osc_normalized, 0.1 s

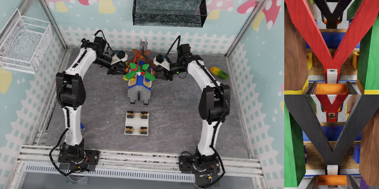R 424 -62 177, 5 85 -53, 100 -5 1, 37. L 432 100 181, -4 -86 -51, -100 5 -1, 37. Camera -145 -12 944, 49 2 -87, 6 -100 1

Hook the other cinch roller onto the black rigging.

[-0.002, 0.000, -0.007, -0.003, -0.001, -0.002, -0.12, 0.008, -0.003, 0.004, -0.007, -0.011, -0.001, -0.12]
